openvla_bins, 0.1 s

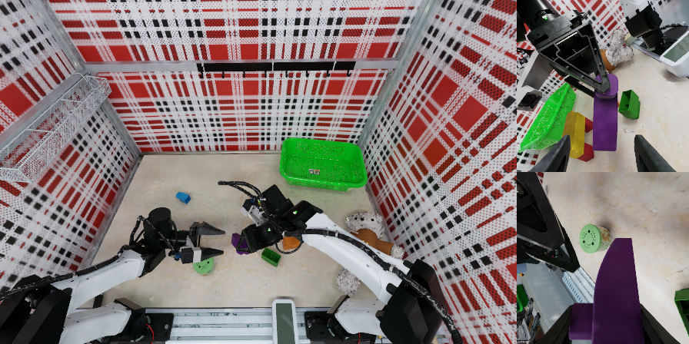R -36 221 644, -65 54 54, 65 3 76, 55. L -119 217 649, 99 10 8, -10 99 5, 57. Camera 805, -1 -64 -77

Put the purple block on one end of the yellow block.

128 128 128 128 128 128 39 128 128 128 128 128 128 155
